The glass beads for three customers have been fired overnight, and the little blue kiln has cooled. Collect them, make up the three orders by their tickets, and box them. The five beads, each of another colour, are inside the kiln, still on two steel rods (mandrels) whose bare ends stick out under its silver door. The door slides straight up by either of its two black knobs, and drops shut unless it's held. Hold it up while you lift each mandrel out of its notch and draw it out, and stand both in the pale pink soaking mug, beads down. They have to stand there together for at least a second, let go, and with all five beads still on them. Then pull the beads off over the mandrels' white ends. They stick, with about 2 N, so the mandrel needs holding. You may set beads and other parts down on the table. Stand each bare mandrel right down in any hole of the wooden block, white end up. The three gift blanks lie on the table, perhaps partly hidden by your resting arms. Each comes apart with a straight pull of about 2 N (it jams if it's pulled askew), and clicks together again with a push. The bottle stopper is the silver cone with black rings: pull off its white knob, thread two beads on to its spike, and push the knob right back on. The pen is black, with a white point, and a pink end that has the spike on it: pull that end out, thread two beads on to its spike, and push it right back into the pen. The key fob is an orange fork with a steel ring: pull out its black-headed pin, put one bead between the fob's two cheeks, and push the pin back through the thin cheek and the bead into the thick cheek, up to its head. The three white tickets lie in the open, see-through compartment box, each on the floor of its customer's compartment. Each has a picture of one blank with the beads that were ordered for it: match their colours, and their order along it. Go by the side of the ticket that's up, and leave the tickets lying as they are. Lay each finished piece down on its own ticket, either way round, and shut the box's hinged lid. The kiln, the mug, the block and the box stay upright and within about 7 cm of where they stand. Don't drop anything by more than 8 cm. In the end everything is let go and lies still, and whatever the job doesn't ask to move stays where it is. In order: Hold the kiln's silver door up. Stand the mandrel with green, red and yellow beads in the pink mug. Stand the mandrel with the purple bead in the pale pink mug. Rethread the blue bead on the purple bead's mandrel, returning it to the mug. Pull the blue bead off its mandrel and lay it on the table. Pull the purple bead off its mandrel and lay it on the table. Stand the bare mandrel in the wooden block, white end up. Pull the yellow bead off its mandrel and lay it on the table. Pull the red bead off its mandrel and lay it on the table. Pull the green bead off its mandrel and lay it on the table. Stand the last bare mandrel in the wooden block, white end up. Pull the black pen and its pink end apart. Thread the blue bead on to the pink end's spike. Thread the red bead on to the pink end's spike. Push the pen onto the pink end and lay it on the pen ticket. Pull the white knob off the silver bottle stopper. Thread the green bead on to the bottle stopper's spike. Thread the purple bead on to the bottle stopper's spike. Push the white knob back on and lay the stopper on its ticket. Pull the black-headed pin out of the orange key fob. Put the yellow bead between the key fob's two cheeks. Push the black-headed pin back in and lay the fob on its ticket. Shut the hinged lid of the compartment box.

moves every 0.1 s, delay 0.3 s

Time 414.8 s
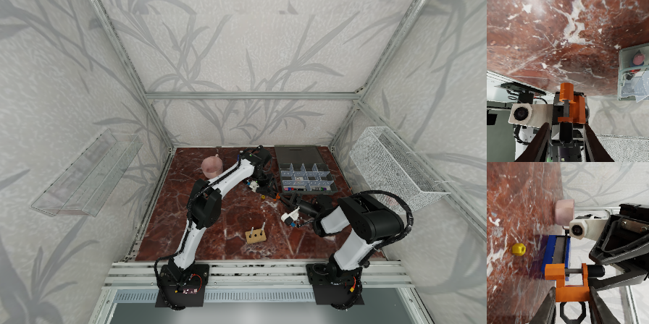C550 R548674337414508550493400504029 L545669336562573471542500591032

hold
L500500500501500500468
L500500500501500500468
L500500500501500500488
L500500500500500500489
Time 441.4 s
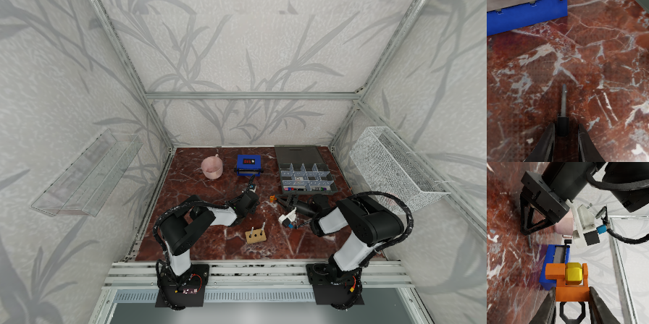C550 R543674335411509545492400504028 L515698346529568568592500461012

L500500500500500500489
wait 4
L500486500
L500472500
L499465500
L500458501
L506455499495495496490
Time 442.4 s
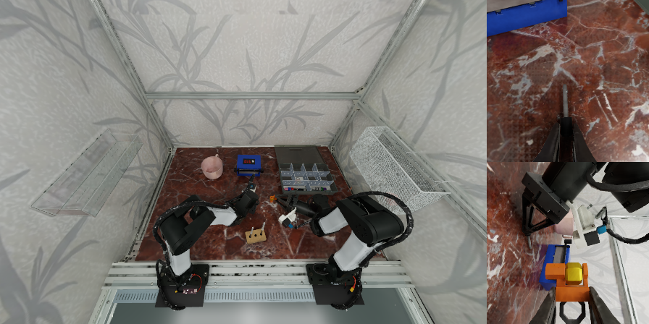C550 R543674335411509545492400504028 L515697346528569567592501461012

L509456496488491494490
L514454491477484490490
L516454484469479488490
L514460477463475487490
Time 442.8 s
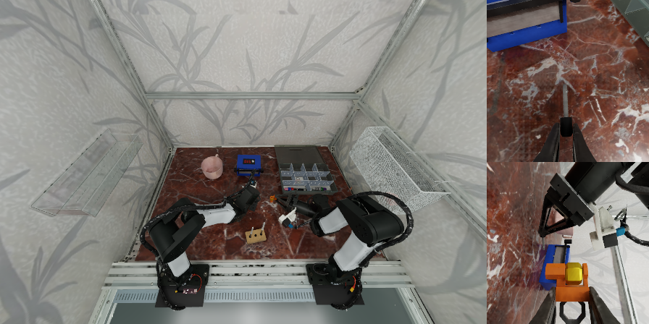C550 R543674335411509545492400504028 L517687347528570566593497464012

L510471471458474488490
L504489465453474490490
L501496463451473491490
L501493464451473490490
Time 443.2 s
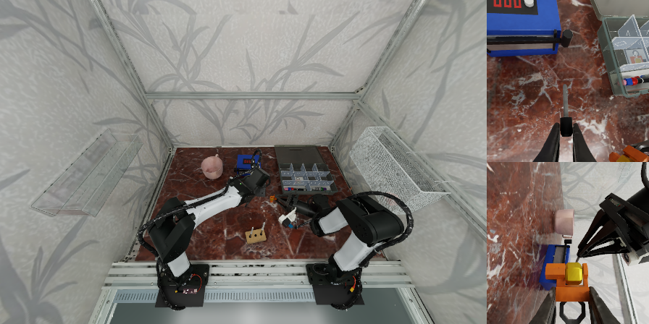C550 R543674335411509545492400504028 L527667350531578554595473486011

L500487467452472489490
L500484468452472489490
L501483467452472489490
L503483466452473489490
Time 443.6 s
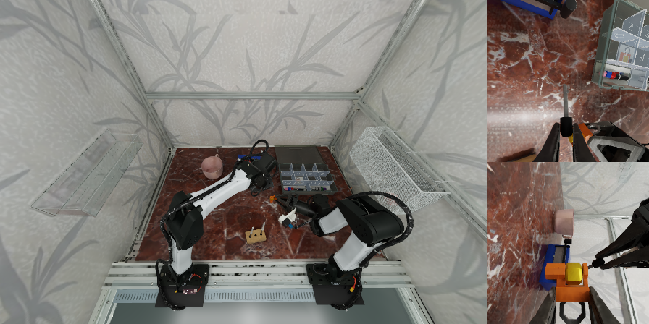C550 R543674335411509545492400504028 L532663345533591526589461522011

L504483466452473488490
L505481467451473488490
L506479469451473487490
L507481472455475488490
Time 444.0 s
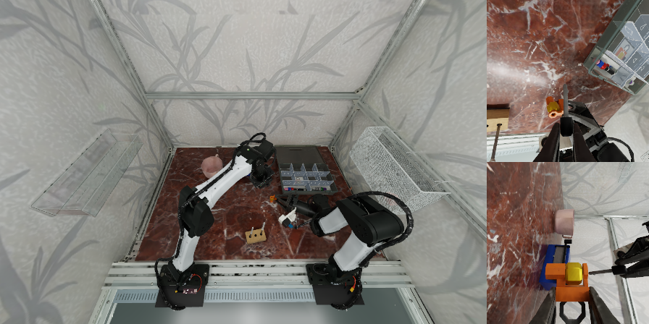C550 R543674335411509545492400504028 L535657342543590501573464558011

L507484473459478489490
L506494476468484492490
L504503479476489495490
L502506483484493497490
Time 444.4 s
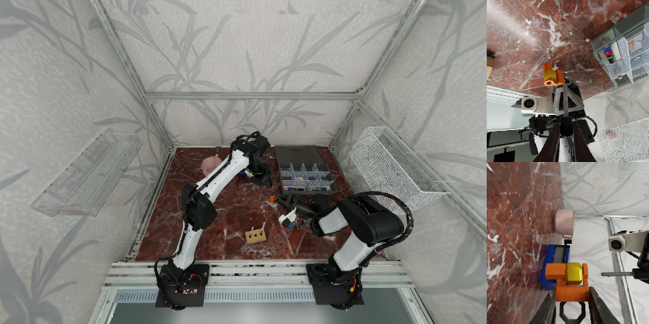C550 R543674335411509545492400504028 L537653339557580482552482584011

L501502487491496496490
L500492489495498496490
R500498500 L500489487495499497490
R500498500 L499485487495499498490
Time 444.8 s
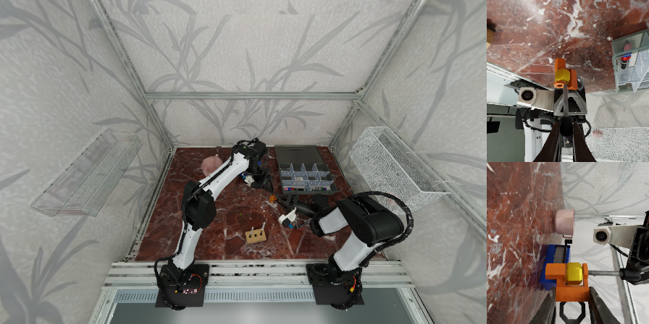C550 R543674335411510545492400505028 L538660337561575474544495590011

L498486486495499499490
L497486485495499499490
L497486485495499499490
L497487486495500499490
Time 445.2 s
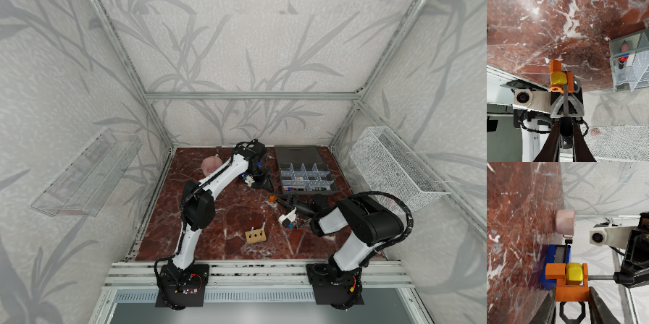C550 R543674335411509545492400504028 L539660337562574475543495590011

L498490489496500499490
R501502500 L498494491496500500490
L499499496
L499501499
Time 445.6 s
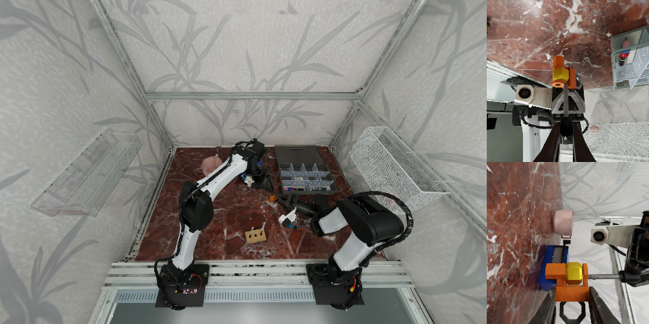C550 R543673335411508545492400503029 L538657335563573473542496591011

L500502501
L500502501
L501502502
L500502502
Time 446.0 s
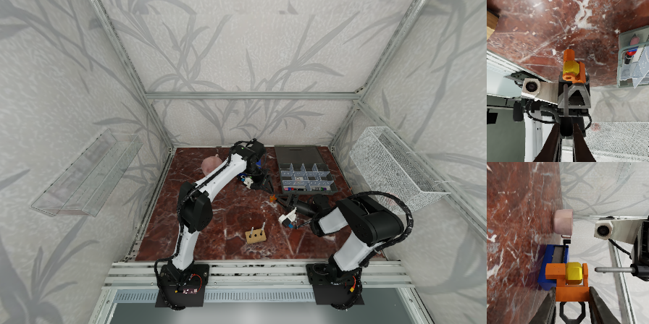C550 R543673335411508545492400503029 L538657333563572472542499591011

L500502502
L500502501
L501502501
L501502501
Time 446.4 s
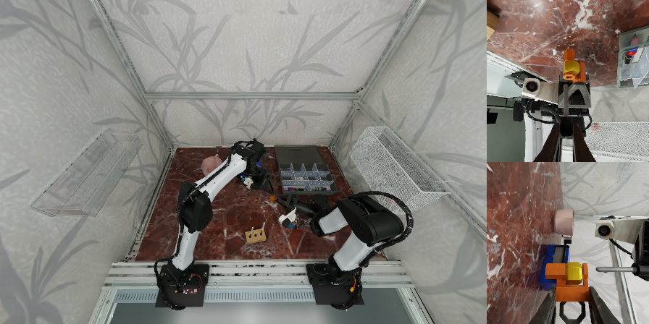C550 R543674335411509545492400504029 L538657333563572472542499591011

L500501502
L500501502
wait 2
R500500498
hold
R500499498
R500498499
R500498499
hold
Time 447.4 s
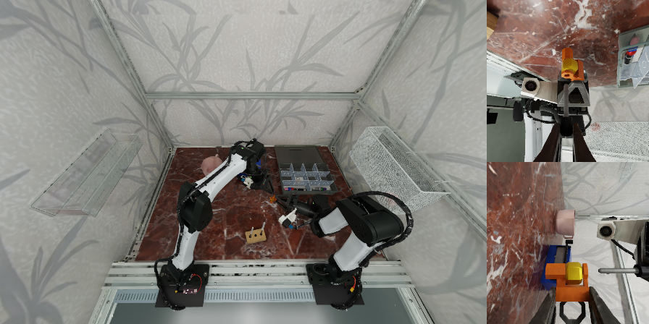C550 R543674334411510545492400505029 L538657334563572472542499591011

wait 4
R499496500503500500490
R499493500504500501490
R499491500505500501490
R499490500506499501490
R499489500507499501490
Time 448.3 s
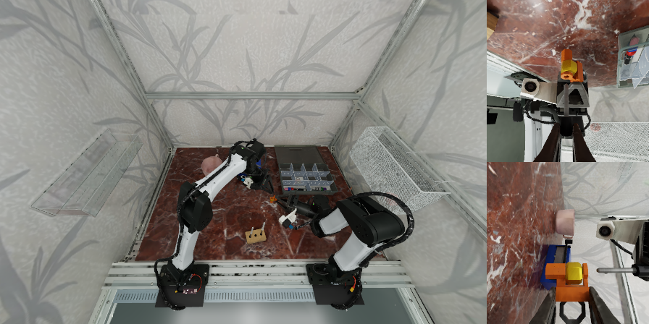C550 R543674334411509545492400504029 L538657334563573472542499591011

R499489500507499501490
R499489500507499501490
R499488500508499501490
R499487500509499501490
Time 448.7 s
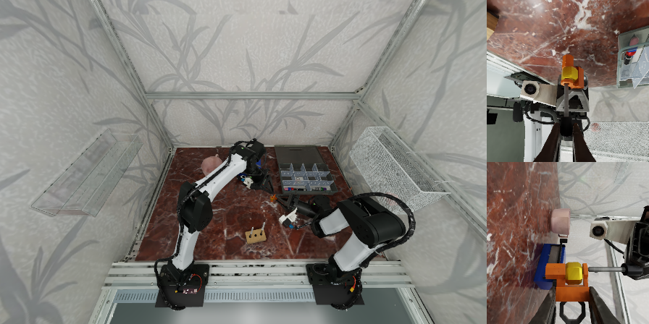C550 R543671334411506546493400499029 L538657334563573472542498591011

R499488500508499501490 L500502499
R499489500507499501490 L499502500
R499492499505499501490 L500505500
R499494499505499500490 L500508500
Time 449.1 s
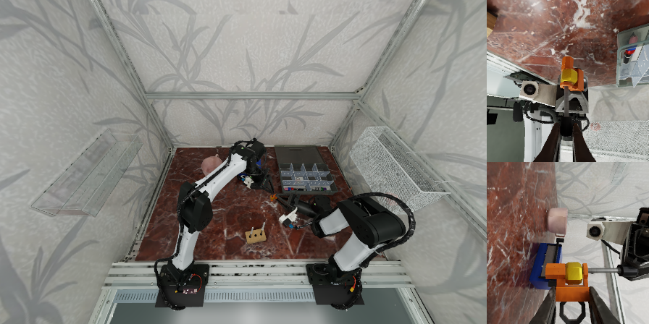C550 R543669335411503546494400495029 L538656334563572472542498591011

R499494499505499500490 L501510499
R499494499504499500490 L501512500
R499494499504499500490 L500515500
R499496499503499500490 L500513501
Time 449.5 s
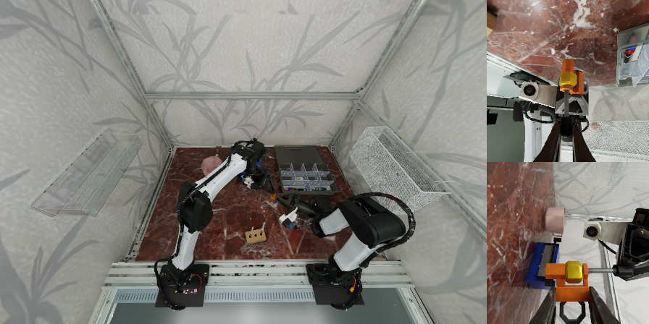C550 R543669335411503546494400495029 L538656334564572472542498591011

R499499499 L500513500
L501513500
L501514501
R499497500 L501515501
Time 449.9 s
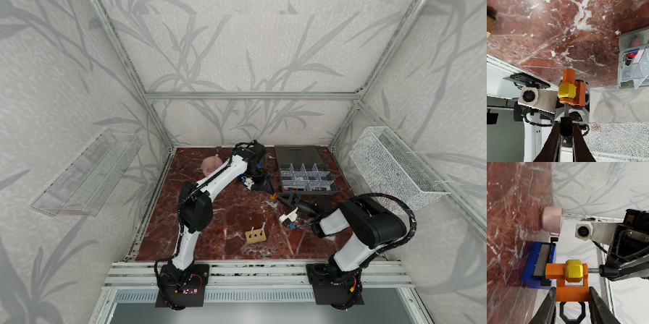C550 R543668335411502546494401492029 L539659333563572472542498591011

R499495500 L501516502
R498494500503499501490 L501516502
R498492501504499501490 L500517502
R498491500505499502490 L500519502
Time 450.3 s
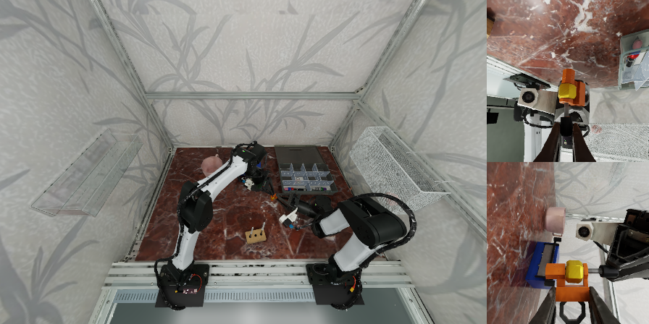C550 R544670334411504546493400495029 L539661333564572471543498591011

R498490500505499502490 L501519502
R498489501506499502490 L500518502
R498487500506499502490 L500515501
R498486500507499502490 L500514501
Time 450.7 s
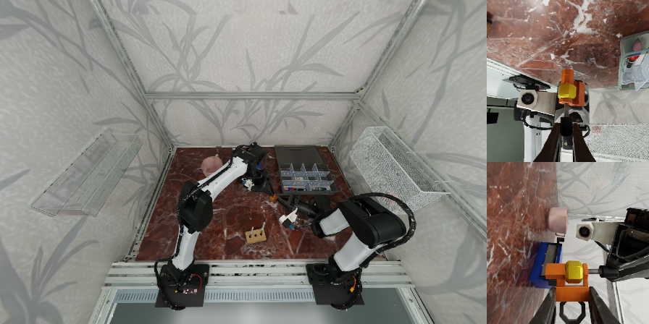C550 R544671334412506546492400497029 L539662333564571472542498591011

R498486500507499502490 L500514501
R498486500507499502490 L500513501
R498486501507499502490 L500513501
R498486500507499502490 L500513501
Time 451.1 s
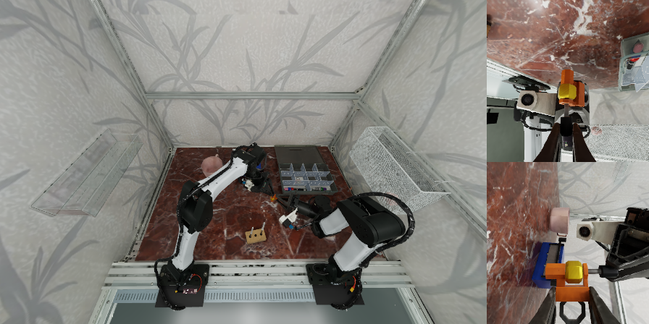C550 R544671334412506546492400498028 L539662333564571472542498591011

R498486501507499502490 L500513501
R499488501506499502490 L500511501503499502490
R499490501505499501490 L500509500505499501490
R499493500504499501490 L499507499507499501490
R500497500502500500490 L500505499507499501490
R501500500 L500503499508499502490
R502503500499501499490 L501502499509499502490
R502504499 L501503499507499501490
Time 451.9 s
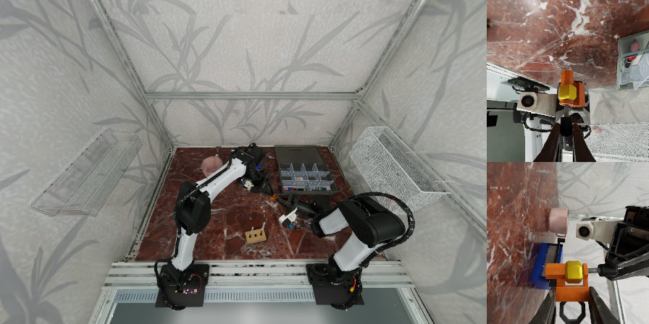C550 R543671335411505546492400496028 L538662333565572475542494591011

R503505499 L501504500505499501490
R503507500497501499490 L502504500503499501490
R503508500497501499490 L502505500
R503508500497501499490 L502505500
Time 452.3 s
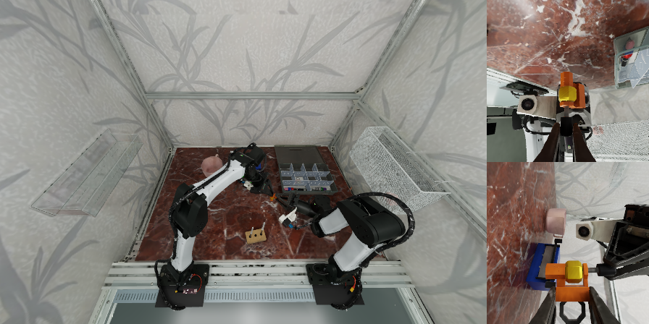C550 R543670335411504545493400494028 L538661333564573479542489590011

R503508500497501499490 L502504500
R503508500496501499490 L501503500
R504511500495502498490
R503511500495502498490
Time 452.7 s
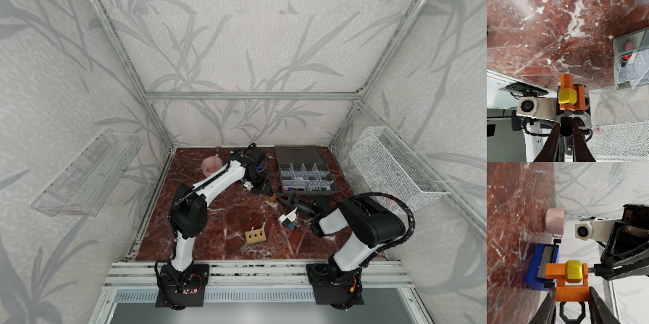C550 R543668334411502545494401492028 L538663333564574480542489590011

R503512500494502498490
R503512500494502498490
R502512499494502498490
R502512499494501498490
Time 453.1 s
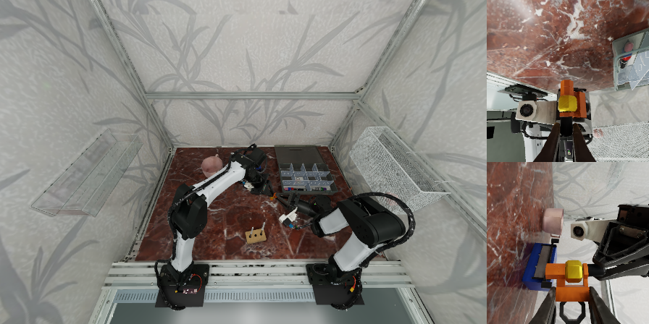C550 R543668335411502545494401492028 L539663333564574481542488590011

R502511499494501498490
R502510500495501499490
R502510499495501499490 L499498500
R501510500495501499490 L499498500
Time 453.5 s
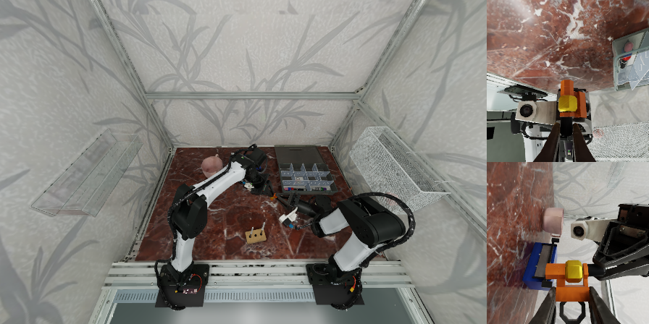C550 R543669335411502545493401492029 L539663333564575481542487590011

R501509500495501499490 L499498500
R501509500496501499490 L500497500
R501508500496501499490 L500497499
R501508500496501499490 L500497499
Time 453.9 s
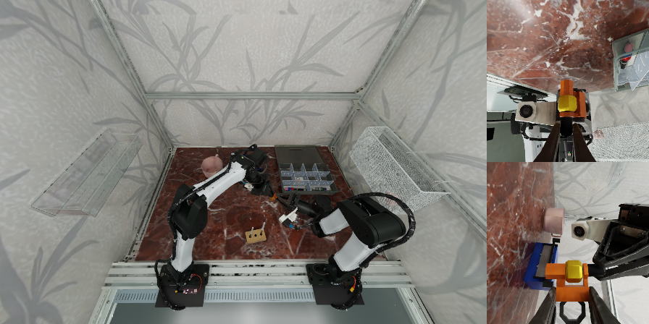C550 R543669334411503545493400493029 L539663333563575481542487590011

R501508500496501499490 L501497499
R501507500496501499490 L501497499
R501505500 L501497500
L500497500
L500497501
L500497501
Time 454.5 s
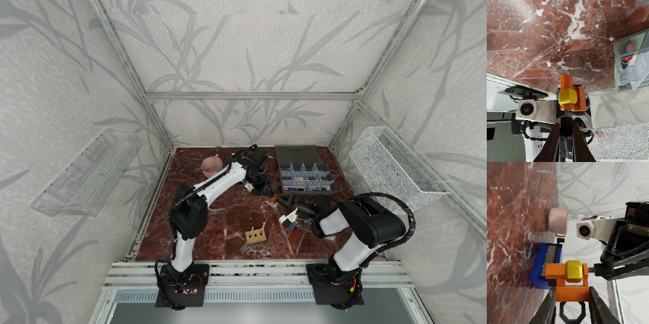C550 R543671334411506546492400497029 L539663332563575481542488590011

R500497501502500500490 L500501501
R499496501 L499505500499500500490
R499494501504499501490 L499508500
R499492502505499501490 L498512500499500501490
R499490502505499501490 L498515500498500502490
R499489502506499501490 L498517500
R498488501506499501490 L498518500498499502490
R498486502507499502490 L497521500498499503490
R498484502508499502490 L497523499498499503490
R499481503509499503490 L497522500498499504490
R499481503510499503490 L496521500498500504490
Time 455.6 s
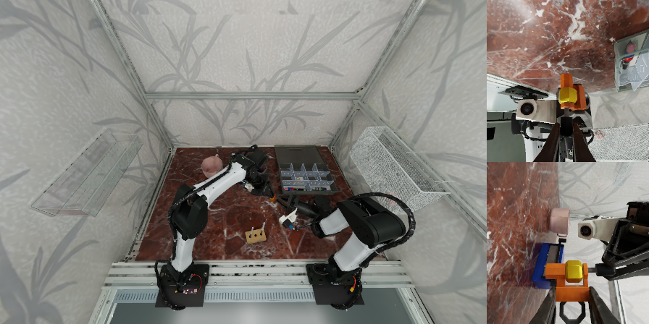C550 R544672334411507546491400498029 L539664332563575480542488590011

R498479503510499503490 L496520500498500504490
R498479502510499503490 L496519500498500504490
R498479502510499503490 L496519500498500504490
R499479503510499503490 L496519500498500504490
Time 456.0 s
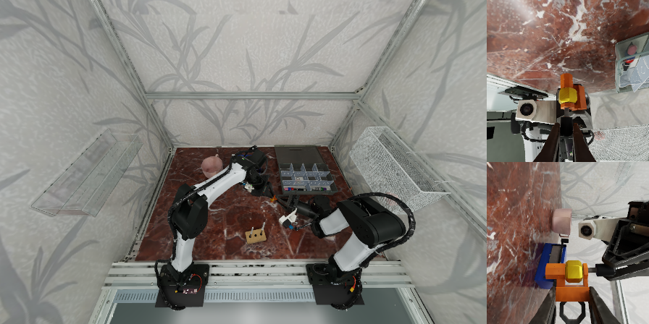C550 R544672334411507546491400498028 L539665332563575480542488590011

R499480503510499503490 L496519500498500504490
R499481502509499503490 L496519500498500504490
R499487502506500502490 L497517499498500504490
R499487502506500502490 L496517499498499504490
R499488502506500502490 L496517499498499504490
R499488502506500502490 L496517498498499505490
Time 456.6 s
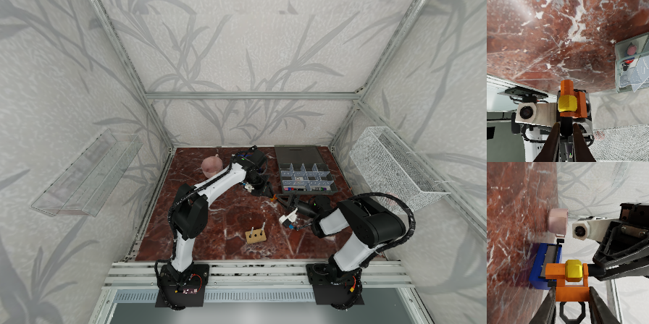C550 R543671334411505545492400495028 L539665332564574480542488590011

R499487501506499502490 L496516497498500505490
R499487501506499502490 L496515497498500505490
R499487501506499502490 L496515497498499505490
R499487501506499502490 L497510498499500504514
